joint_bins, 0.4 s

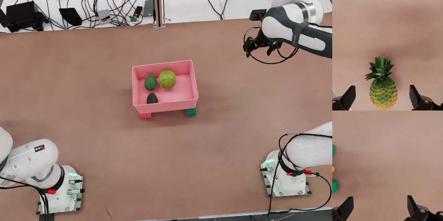R joints 19 -21 -4 -133 0 112 16, 418 -408 328, 0 0 -100, 2 -100 0, 89. L joints 21 12 27 -125 18 119 39, 245 940 144, -44 3 -90, -2 -100 -2, 88. Camera -216 18 1115, 45 -1 -89, -7 -100 -2

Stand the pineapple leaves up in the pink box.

128 128 128 128 128 128 128 254 126 128 130 129 127 128 129 255
